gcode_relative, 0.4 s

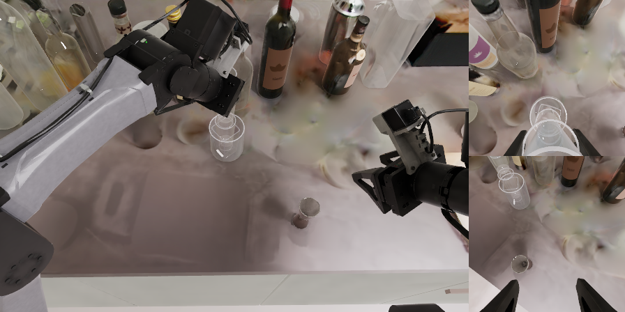R 244 -243 234, 60 35 -72, 51 -86 0, 61. L 416 -5 221, 50 -35 -79, -57 -82 0, 46. Camera 3 3 702, 49 -4 -87, -3 -100 3

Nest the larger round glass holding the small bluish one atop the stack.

T1 G91 G1 X0.2 Y-0.3 Z0.3 A0.0 B0.0 C0.0 S61.4
T2 G91 G1 X-0.3 Y0.5 Z-4.2 A0.5 B0.2 C0.1 S0.8
